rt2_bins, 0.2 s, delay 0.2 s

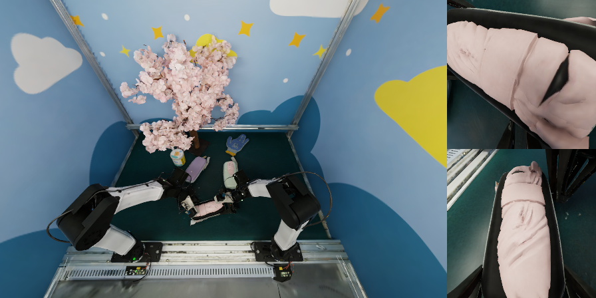R 197 -50 29, -22 78 -59, 96 29 2, 81. L 220 73 32, 1 -55 -84, -50 72 -48, 10. Camera -52 -54 803, 63 -2 -78, -1 -100 2

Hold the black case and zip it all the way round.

0 127 128 128 128 128 128 142 125 130 128 132 139 153 234
